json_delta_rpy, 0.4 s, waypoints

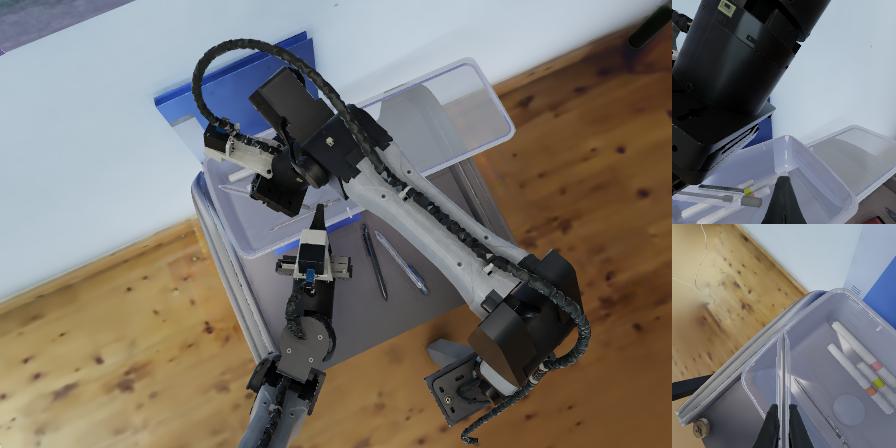R 407 -29 170, 18 55 -81, 69 -66 -29, 9. L 336 -90 184, 84 -54 1, -54 -84 0, 0. Camera 206 -47 864, 15 -8 -98, -47 -88 0

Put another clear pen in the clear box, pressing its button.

{"right": {"position": {"x": -1.8, "y": 6.2, "z": 12.8}, "rotation": {"roll": 2.3, "pitch": -0.9, "yaw": 1.4}, "grip": 0.00}, "left": {"position": {"x": 2.9, "y": -4.0, "z": -6.8}, "rotation": {"roll": 0.7, "pitch": 0.9, "yaw": -0.5}}}
